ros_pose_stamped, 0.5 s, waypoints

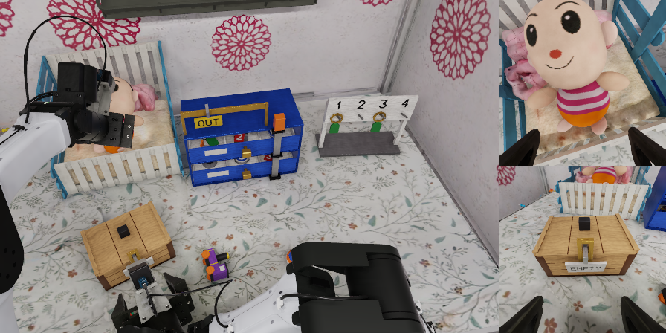R 200 135 74, 88 33 -35, 34 -94 -3, 80. L 544 198 158, 69 -5 -73, -22 -97 -14, 91. Camera -119 2 745, 65 -12 -76, -18 -98 0
right_pose: {position: {x: 0.1999, y: 0.1353, z: 0.0740}, orientation: {x: -0.810, y: -0.133, z: -0.560, w: 0.113}}
right_gripper: {position: 0.0798}
left_pose: {position: {x: 0.5443, y: 0.1978, z: 0.1579}, orientation: {x: -0.920, y: 0.128, z: -0.369, w: 0.025}}
left_gripper: {position: 0.0908}

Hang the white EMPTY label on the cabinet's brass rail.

right_pose: {position: {x: 0.2135, y: 0.1437, z: 0.0642}, orientation: {x: -0.813, y: -0.139, z: -0.556, w: 0.102}}
right_gripper: {position: 0.0790}
left_pose: {position: {x: 0.5439, y: 0.1974, z: 0.1550}, orientation: {x: -0.922, y: 0.128, z: -0.366, w: 0.024}}
left_gripper: {position: 0.0914}
